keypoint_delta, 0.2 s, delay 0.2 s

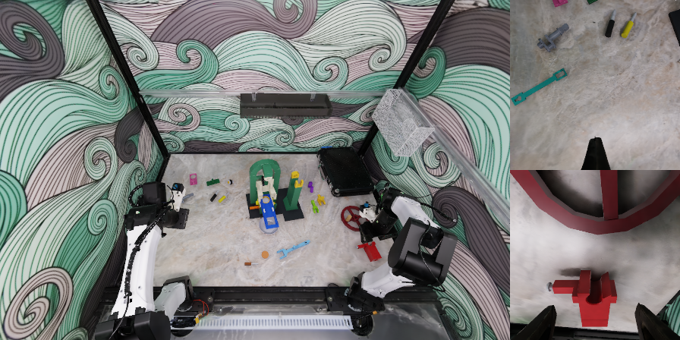R 476 826 331, 1 99 -13, 99 1 17, 73. L -268 697 359, 7 88 46, 99 0 -14, 0. Camera 887, 0 76 64, 100 0 0

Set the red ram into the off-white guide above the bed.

R499518497496499499504499502 L500500500500500500500500500
